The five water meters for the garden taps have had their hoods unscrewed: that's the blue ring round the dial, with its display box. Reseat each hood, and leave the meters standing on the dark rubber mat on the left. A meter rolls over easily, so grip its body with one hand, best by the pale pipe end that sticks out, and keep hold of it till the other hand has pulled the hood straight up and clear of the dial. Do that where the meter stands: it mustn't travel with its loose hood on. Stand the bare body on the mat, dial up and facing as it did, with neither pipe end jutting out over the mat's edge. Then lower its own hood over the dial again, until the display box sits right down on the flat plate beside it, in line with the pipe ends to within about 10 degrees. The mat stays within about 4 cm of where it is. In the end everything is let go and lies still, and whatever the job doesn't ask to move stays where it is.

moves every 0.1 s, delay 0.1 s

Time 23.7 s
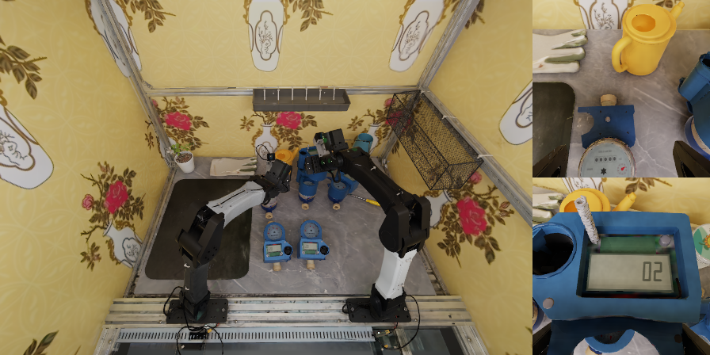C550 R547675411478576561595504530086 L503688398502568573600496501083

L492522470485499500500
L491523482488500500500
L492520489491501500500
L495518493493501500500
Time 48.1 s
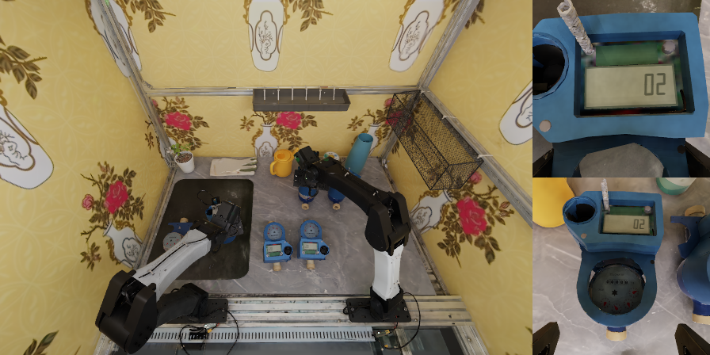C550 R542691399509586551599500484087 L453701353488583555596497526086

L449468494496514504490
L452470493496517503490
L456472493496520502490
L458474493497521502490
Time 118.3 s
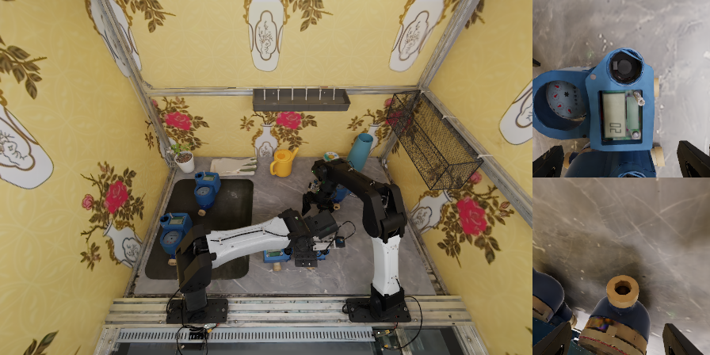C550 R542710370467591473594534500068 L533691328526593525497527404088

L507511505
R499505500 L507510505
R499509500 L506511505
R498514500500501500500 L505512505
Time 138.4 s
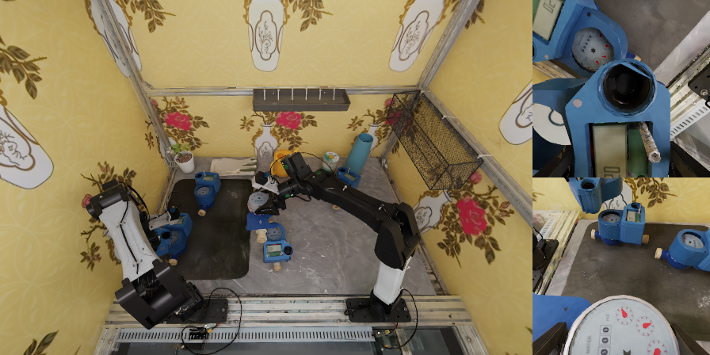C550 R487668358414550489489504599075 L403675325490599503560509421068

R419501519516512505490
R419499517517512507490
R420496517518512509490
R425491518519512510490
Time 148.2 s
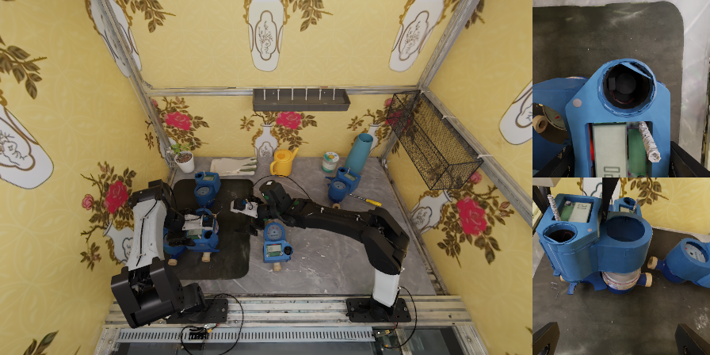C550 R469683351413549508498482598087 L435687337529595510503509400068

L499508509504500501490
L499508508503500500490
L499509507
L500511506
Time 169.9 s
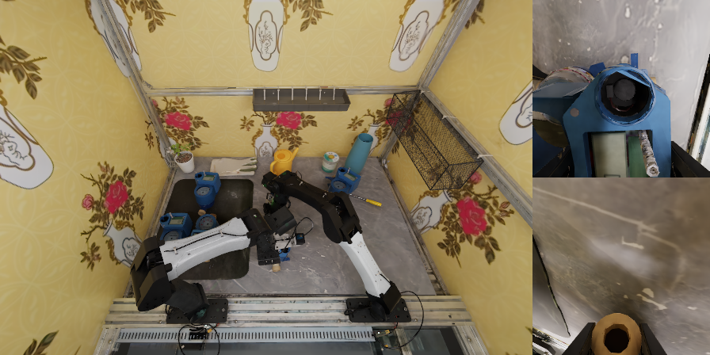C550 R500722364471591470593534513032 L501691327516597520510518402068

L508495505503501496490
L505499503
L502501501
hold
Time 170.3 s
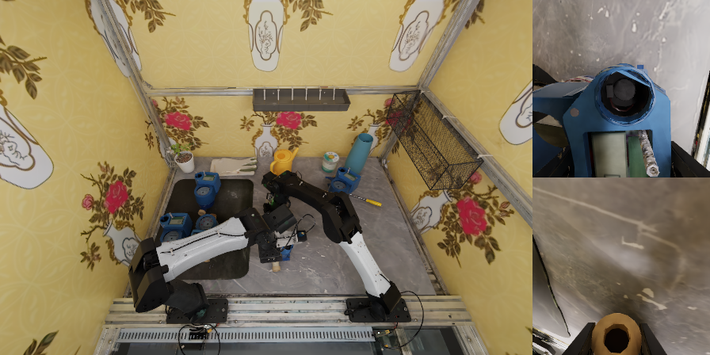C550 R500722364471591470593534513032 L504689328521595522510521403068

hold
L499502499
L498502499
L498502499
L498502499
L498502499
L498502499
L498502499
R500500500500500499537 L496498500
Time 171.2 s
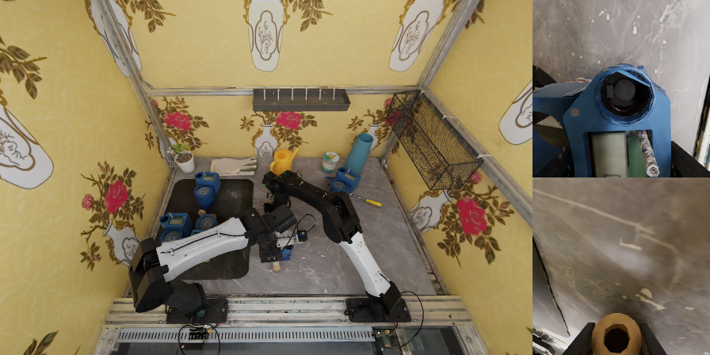C550 R500722364471591470593534513032 L504689328521595523510521403068

R500500500500500499537 L495493500
R499499501500500499525 L483487501
R498499501 L473481503
R499496502 L455474507498500500490
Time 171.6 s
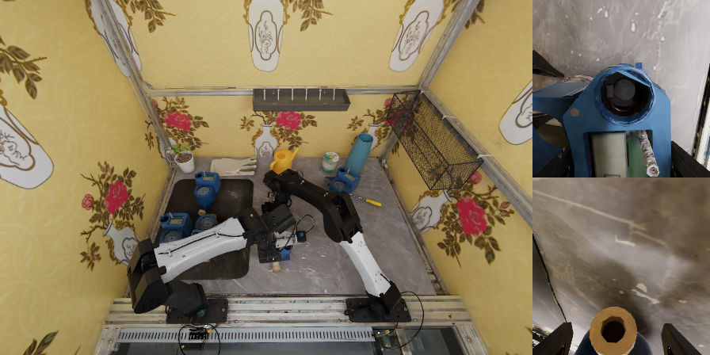C550 R501720365471591469593534512067 L502688328521595523509521403068

R501494502 L441470510496500500490
R504490504501498500500 L431472512495502500490
R506487505 L430474511494505500490
R507484504503495502500 L433481512493508499490
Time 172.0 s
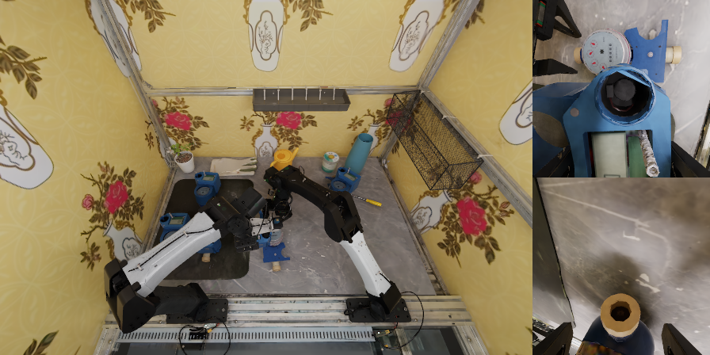C550 R501716366470591470593534512067 L482679334520595525516523404068

R508482503505492504500 L437486513492511498490
R509479499510485508500 L442493516492513497490
R510473497515479512500 L446497519492514496490
R507474495521474516500 L451502522492515495490
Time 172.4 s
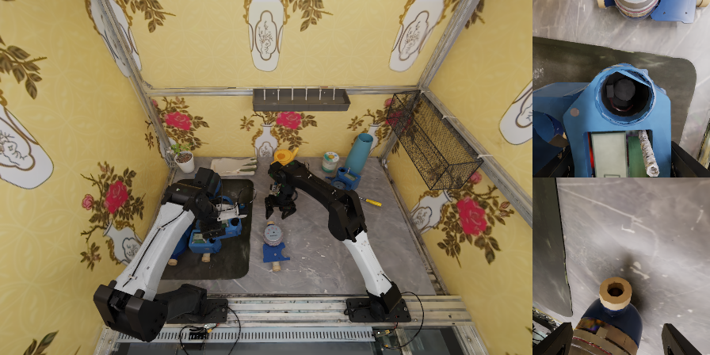C550 R505709367469591472590537521067 L456674342517596522518519403068

R502476498526471520500 L453504523493514494490
R498484497530469522507 L457504522494513493490
R494490498532467523507 L460503520496512492490
R491493497534467524511 L469501514496511492490
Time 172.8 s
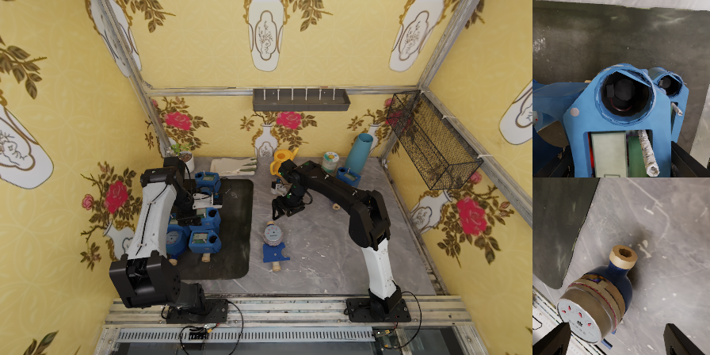C550 R511701362461590480575543551072 L436676352517597516512514402068

R489493497536467525507 L477501509497509492490
R487491496537466526510 L492499502497507492490
R486488496538466527507 L503499498497505491490
R485486496539467527505 L509499496496503491490
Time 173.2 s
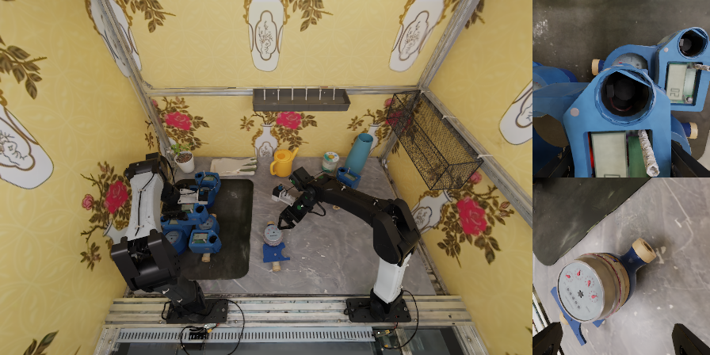C550 R513700356448585490546537581084 L426677356518597515506514401068

R486486493539467527500 L510499496496502491490
R487486492536469525500 L509499497496501492490
R487484492534471524500 L508500497496500492490
R486487494530475521500 L507500497497499493490
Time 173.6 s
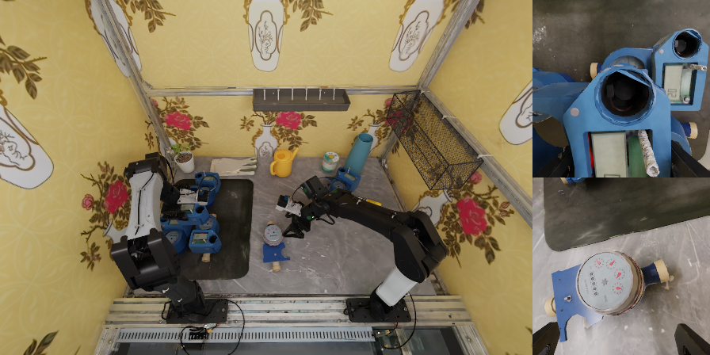C550 R514698352434575496517519597087 L427676356520597514503513401068

R487490493526478518500 L505500497498499495490
R485500494518484513500 L504499498499500497490
R484508494511489508500 L502499499
R485512495506493505500
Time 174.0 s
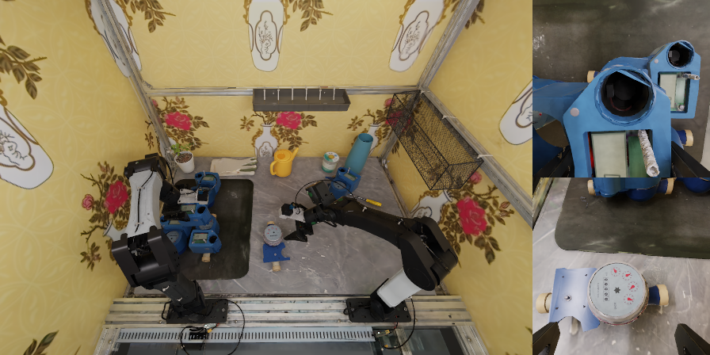C550 R513696349424564497494497600087 L428676355525596511504511401068

R486514496503496503500
R488514495501497503500
R490514496500497502500
R492513498
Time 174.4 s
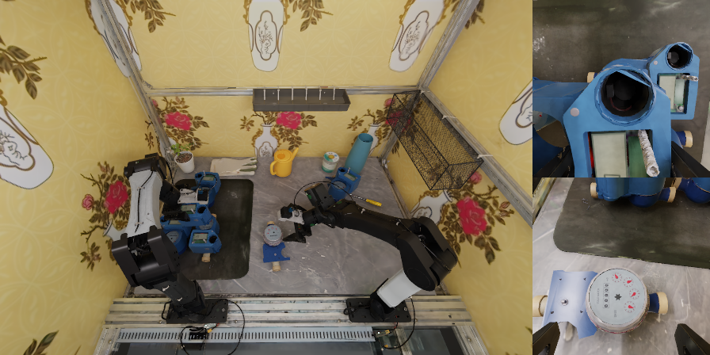C550 R511697348422563498491492599087 L429676355526596511504510401068

R492511498
R492511498
R492510498
R493509497
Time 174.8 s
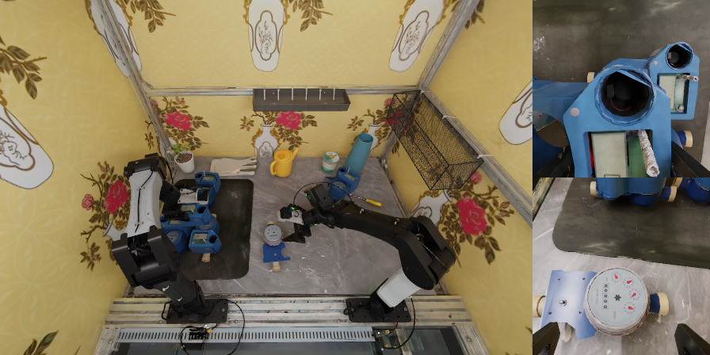C550 R511698349422563498491493599087 L429676355526596511504510401068

R495505497
R497501499
hold
hold
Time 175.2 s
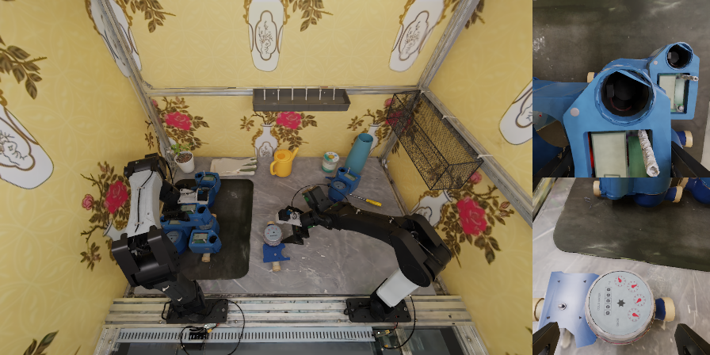C550 R509700348421562496489492599087 L429676355526596511504510401068

hold
hold
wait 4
R498505500
R494509501
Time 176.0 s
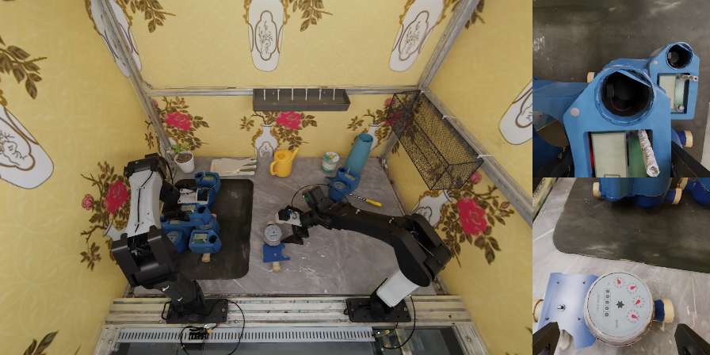C550 R509700348421561496489492599087 L429676355526596511504510401068

R489515501500499499500
R485518503
R483518504
R484516506503500501500
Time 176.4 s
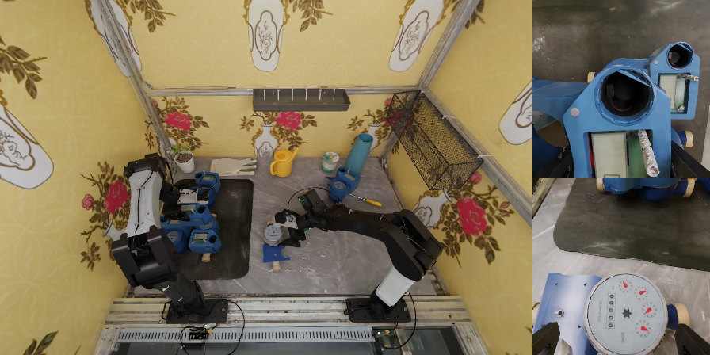C550 R506705347422562492487496599087 L428676355526596511504511401068

R486512507504501501500
R488511507504502501500
R491509505503502500500
R493508503
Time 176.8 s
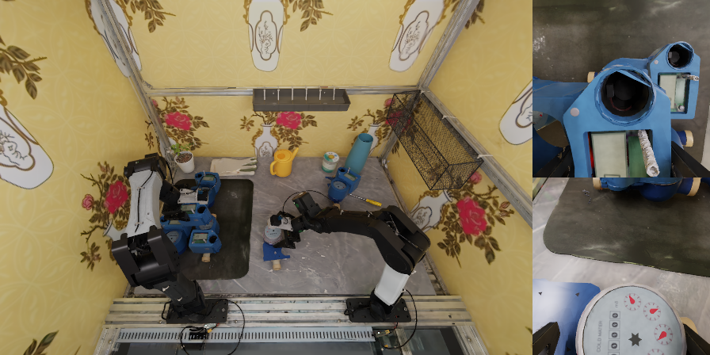C550 R502709347421561493487494599087 L428676355526596511504511401068

R497508502
R499508502
R501508501
R501508501500502497500
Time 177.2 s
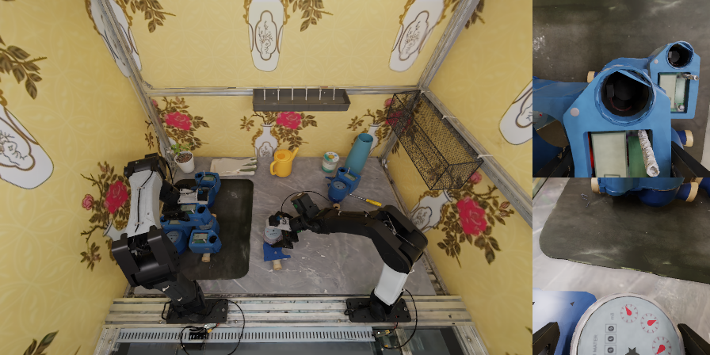C550 R500710348420560494486493599087 L428676355526596511504511401068

R501508501500502497500
R501508501500502497500
R502507501
R502507500
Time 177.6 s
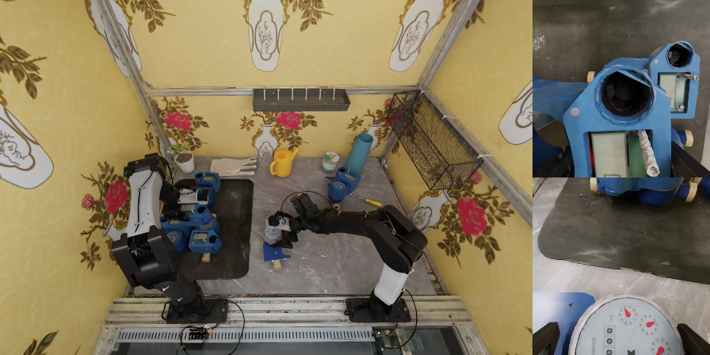C550 R500710348420560494487492599087 L428676355526596511504511401068

R503507500
R503506500
R503506499
R503506498
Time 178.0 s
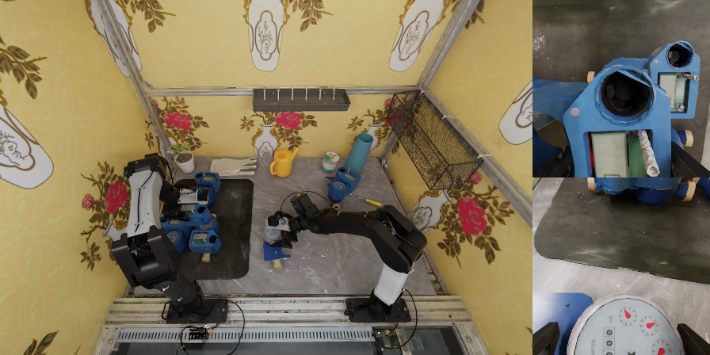C550 R500710348420560495487491599087 L428676355526596511504511401068

R503505498
R503505498
R503505498
R503504498
R502504498
R502504498
R502503498
R502503498
R502503498
R502503498
R502503498
R502503498
R502503498
R502503498
R502503498499500499470
R502503498499500499470
R503504496498499499484
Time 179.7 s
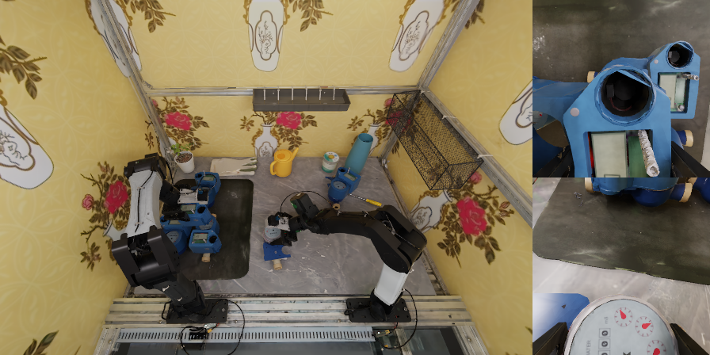C550 R499710349420560497488490599074 L428676355526596511504511401068

R502504496498499499484
R503504496498499499484
R503500497
R502496497
R502485497
R502475497
R502463497
R502451496
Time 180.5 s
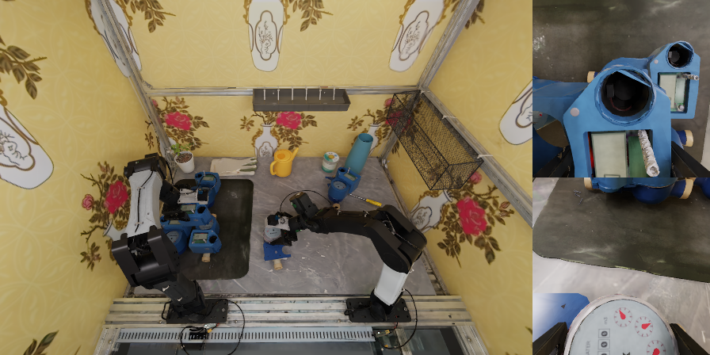C550 R500710349422562496488491599074 L428676355526596511504511401068

R501444496500499503490
R497438497502498506490
R492438500505497510490
R486438504507496513490
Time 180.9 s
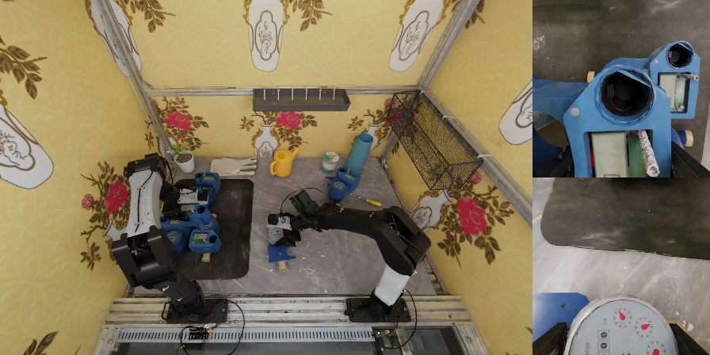C550 R504710347430571493491501600074 L428676355526596511504511401068

R483438506509495516490
R481438507510495517490
R480438508511495518490
R480438509511495519490
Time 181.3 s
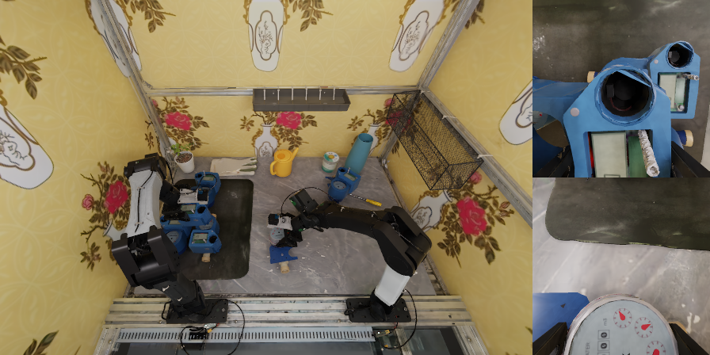C550 R506710346432573491491504600074 L428676355526596511504511401068

R480439509512495519490
R477440511513495520490
R476443513513495520490
R477450512512496519490
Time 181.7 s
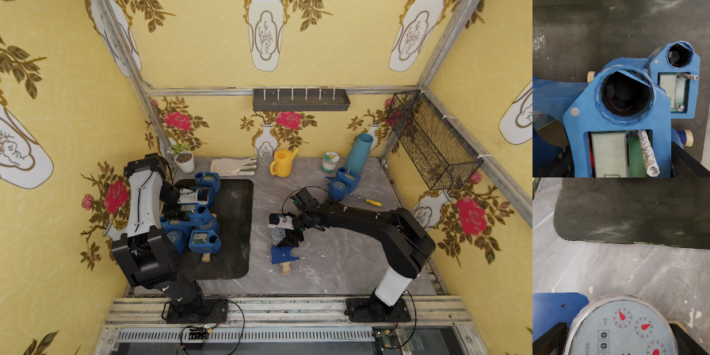C550 R506705345432573491491504600074 L428676355526596511504511401068

R481464509510496515490
R486480507507497511490
R490491507505498507490
R493496507505499504490
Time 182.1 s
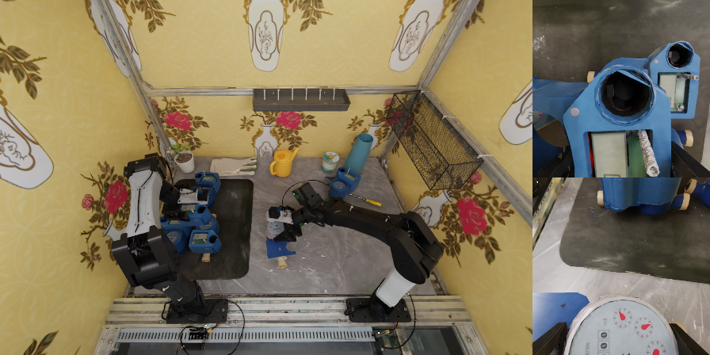C550 R502696346424565492488497599074 L428676355526596511504511401068

R494498507504500503490
R496499507504500502490
R497501505
R499503503
